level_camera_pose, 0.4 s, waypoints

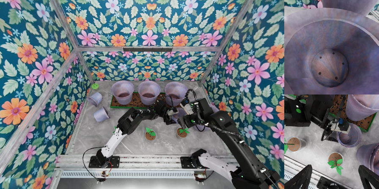R 267 642 311, -20 87 44, 91 -1 42, 90. L 269 862 425, 88 47 -5, -1 -9 -100, 88. Camera 890, 0 79 62, 100 0 0
R567661328480587544591499542090 L567716356588547495499491400088

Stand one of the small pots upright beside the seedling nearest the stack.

R567661328480588544591499542091 L567716356578563495502491400091
